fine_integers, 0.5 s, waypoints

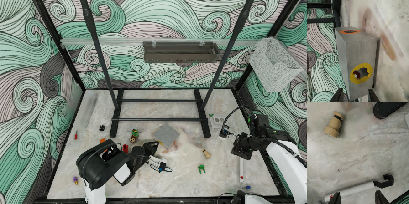R 228 -323 143, 24 7 -97, 82 -55 16, 40. L 286 48 53, 69 -62 -36, -27 24 -93, 30. Camera -52 74 844, 63 -1 -78, -1 -100 1
22781,-32270,14287,26952,14616,3827,4007,28640,4797,5259,-9215,20742,-14159,2976

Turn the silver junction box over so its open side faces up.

22770,-32257,14278,26964,14582,3817,4044,28878,4396,5857,-9077,20530,-14553,2908
